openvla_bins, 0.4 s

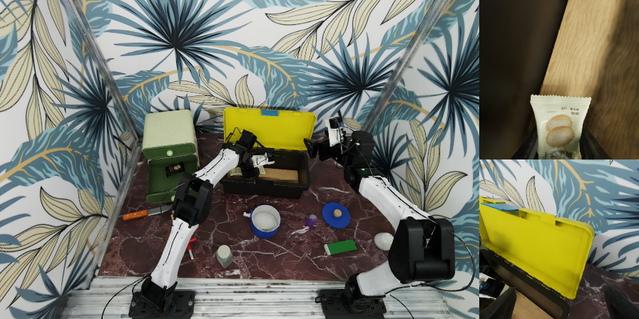R 284 -81 861, -43 -53 73, 90 -34 28, 89. L 66 51 1037, 39 35 85, 21 86 -46, 36. Camera 904, 1 -61 -79

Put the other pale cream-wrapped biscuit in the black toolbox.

128 128 128 128 128 128 255 128 128 128 128 128 129 143
